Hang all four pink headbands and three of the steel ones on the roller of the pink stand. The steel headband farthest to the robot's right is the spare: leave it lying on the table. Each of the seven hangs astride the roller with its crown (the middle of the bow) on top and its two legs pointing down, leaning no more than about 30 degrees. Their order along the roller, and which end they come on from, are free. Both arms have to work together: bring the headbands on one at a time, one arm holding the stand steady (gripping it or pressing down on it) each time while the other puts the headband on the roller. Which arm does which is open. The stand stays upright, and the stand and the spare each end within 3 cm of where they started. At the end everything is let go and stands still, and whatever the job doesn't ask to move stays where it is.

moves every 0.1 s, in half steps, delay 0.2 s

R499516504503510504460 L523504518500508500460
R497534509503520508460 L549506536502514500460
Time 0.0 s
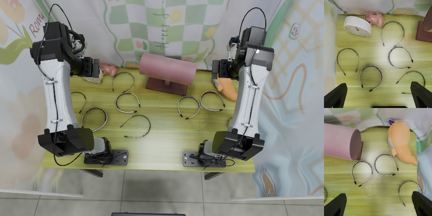C563 R565650366499588547600503497092 L427650367500589545600501499092

R495536507504524510460 L554508541502516500460
R493538505506526509477 L556506545502512500460
R493544509510528509489 L557506549502508500460
R491554510508528509500 L562504554504508499479
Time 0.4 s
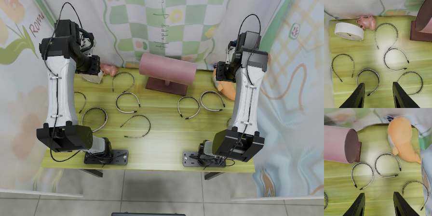C563 R565657368500588547599506488031 L435652372504589545599501489022

R491562510506528509500 L562498556506504499500
R492566512506528509500 L564492556508504499500
R494564511506526509500 L562490556508502499500
R494566511505526507500 L560494557508502499500
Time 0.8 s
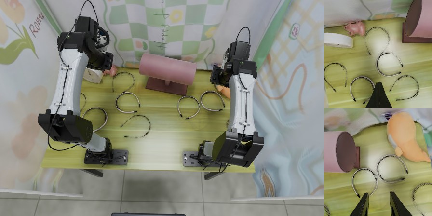C563 R563670372502587549597511477031 L447656381508590543598500481000

R494566515507526507500 L563496558508502499500
R494564513507524507500 L562496556508502499500
R496566513505524507500 L562496556508502499500
R494570515505524507500 L565496558508504499500
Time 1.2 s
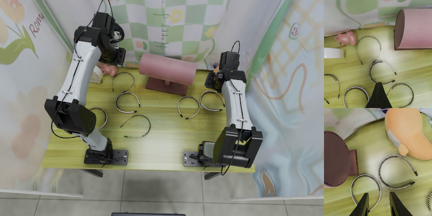C563 R562683375504586551593515467031 L458658389511590543597499476000

R495572517503524508500 L562496556508504499500
R497580517501526508500 L565500558508504499500
R499582518501528508500 L567502558508506499500
R498578514501528508500 L564502556508506499500
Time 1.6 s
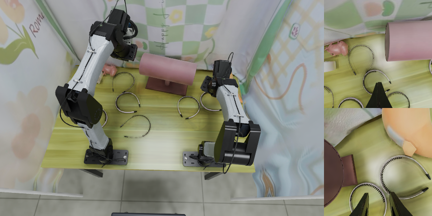C563 R561695379507584554589520459031 L469661397513589543596500472000

R500574514502530510500 L564510556508508499500
R501568516504534510500 L564516556508510499500
R502558514504532510500 L557516549508510499500
R503538504503524506500 L548528541506510499500
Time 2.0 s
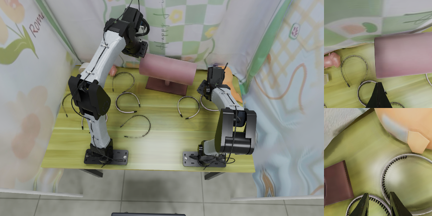C563 R561707382510583555582525448031 L479665406515589543594500467000

R504516499503514504500 L543538535506512497500
R502502500502508502500 L528548520502510500500
L514564502494508503500
L509552492492506503500
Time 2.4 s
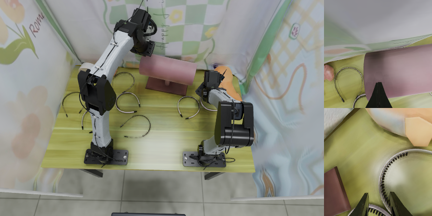C563 R561712383512583554577527442031 L485670412518587546593500464000

L509540492492506503500
L506546485489506504500
L503554481485506507500
L503554481485506507500
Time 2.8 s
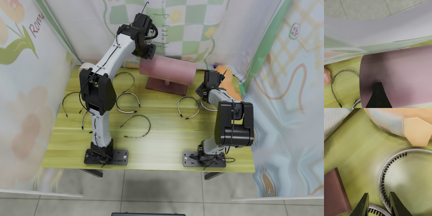C563 R561712383513583555576527441031 L485674413518587545593500464000

L503560479481506507500
L502566477481506507500
L502572475479506510500
L500578474477506510500
L499582472473506511500
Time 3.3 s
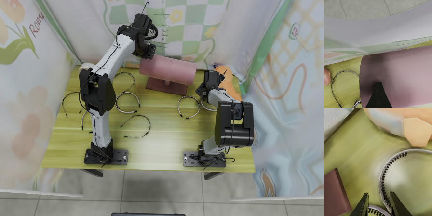C563 R561712383513583555575527440031 L485674413518587546593500463000

L499588472473506511500
L500586474473506511500
L500586474473506511500
L500586474473506511500
L500586474473506511500
L500586474473506511500
L500586474473506511500
L500586474473506511500
L500586474473506511500
R502516514494500499500 L500586474473506511500
R504530524488500500500 L500586474473506511500
R505532532486500500500 L500586474473506511500
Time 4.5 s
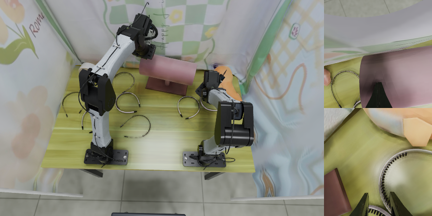C563 R561713383513583554575527440031 L485674413518587546593500463000

R504514534492500499500 L500586474473504511500
R503504530 L500586474473506511500
R504506522498500498500 L500586474473506511500
R503500520 L500586474473506511500
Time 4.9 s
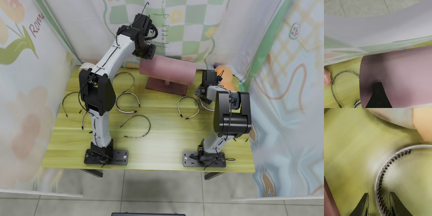C563 R561720384513588546575521438031 L485674413518587546593500463000

R504496522500500500500 L500586474473504511500
R504498522500500500500 L500586474473504511500
R503500520 L500586474473506511500
R503506516498500500500 L500586474473504511500
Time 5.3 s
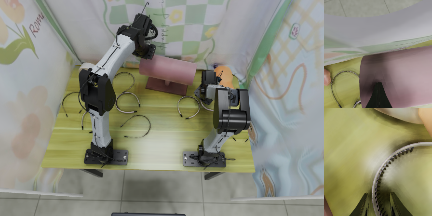C563 R562722384513589544575520437031 L485674413518587546593500463000

R502510514 L500586474473504511500
R502510512 L500586474473504511500
R501510506 L500586474473506511500
R501510504 L500586474473504511500
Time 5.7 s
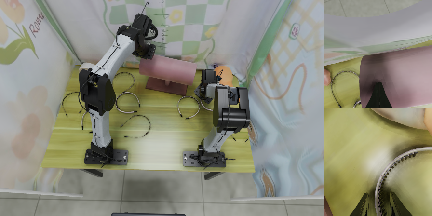C563 R562722386514588545575520437030 L485674413518587546593500463000

R501510504 L500586474473504511500
R501510504 L500586474473504511500
R501510504 L500586474473504511500
R501510504 L500586474473504511500
R501510504 L500586474473504511500
R501510504496500501483 L500586474473504511500
R501510504496500501484 L500586474473506511500
R511504494489498494493 L500586474473504511500
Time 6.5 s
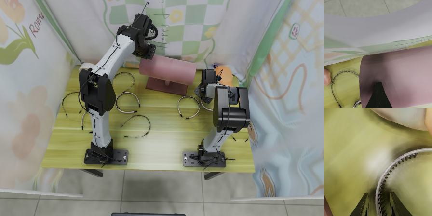C563 R562723386514588544575519437021 L485674413518587546593500463000

R522502484483498485500 L500586474473504511500
R530500477478498477500 L500586474473506511500
R540500473477500470500 L500586474473504511500
R533504482484500476500 L500586474473504511500
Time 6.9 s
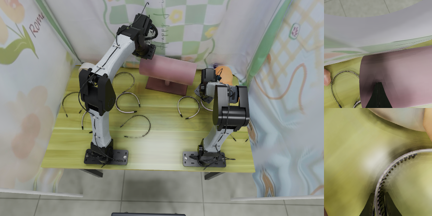C563 R564723384517591539576513436015 L485674413518587546593500463000

R525506490491500483500 L500586474473506511500
R517506493494500489500 L500586474473504511500
R513508492495500493500 L500586474473504511500
R511506492495500493500 L500586474473504511500
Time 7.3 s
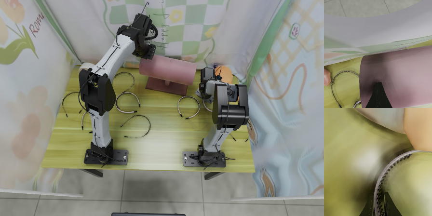C563 R566723383525591534577503436014 L485674413518587546593500463000

R509508490495500495500 L500586474473504511500
R509508492495500495485 L500586474473506511500
R509508490495500495485 L500586474473504511500
R503506493 L500586474473504511500
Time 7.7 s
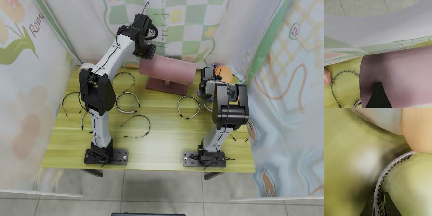C563 R567723383527590533577501436005 L485674413518587546593500463000

R503506493 L500586474473504511500
R503506493 L500586474473504511500
R503474493506498499496 L500586474473504511500
R503444495516498497496 L500586474473504511500
R503416495526500498496 L500586474473504511500
R503392504536500498496 L500586474473504511500
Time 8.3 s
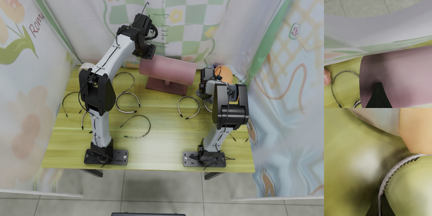C563 R567723381527591533577501436004 L485674413518587546593500463000

R499390496534496510496 L500586474473506511500
R495400481526490524496 L500586474473504511500
R488406478522484535496 L500586474473504511500
R483406485525482540496 L500586474473504511500
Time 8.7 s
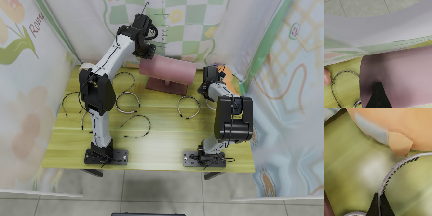C563 R567708380523586546577512438004 L485674413518587546593500463000

R473402498528478544496 L500586474473504511500
R468392514532476545496 L500586474473504511500
R465380530534476545496 L500586474473504511500
R464374539536476545496 L500586474473504511500
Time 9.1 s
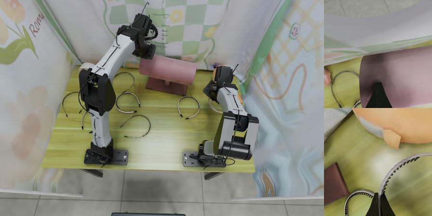C563 R566700376503586550576531442004 L485674413518587546593500463000

R463376543536476545496 L500586474473504511500
R461382545536476545496 L500586474473504511500
R457390548534476545496 L500586474473504511500
R457400546530476548496 L500586474473506511500
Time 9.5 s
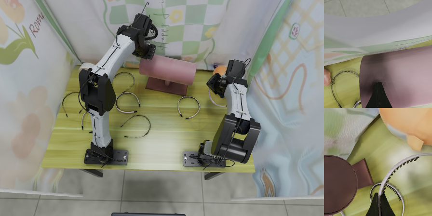C563 R563686381480578560570554454004 L485674413518587546593500463000

R455404546527476548496 L500586474473504511500
R455404546527478548496 L500586474473504511500
R453410547527478548496 L500586474473506511500
R453414543525478549496 L500586474473504511500
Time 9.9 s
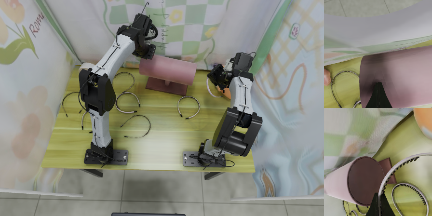C563 R557678389458565563561572466004 L485674413518587546593500463000

R449426535520476547496 L500586474473504511500
R444434530520476545496 L500586474473504511500
R443446522516480536496 L500586474473504511500
R441460510511484527496 L500586474473504511500
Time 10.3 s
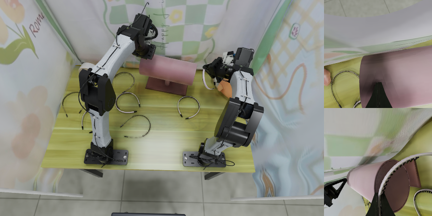C563 R551672397441549564546586478004 L485674413518587546593500463000

R445474501506486521496 L500586474473504511500
R457488495501492516496 L500586474473504511500
R464500492498494513496 L500586474473504511500
R470500493499496508496 L500586474473504511500
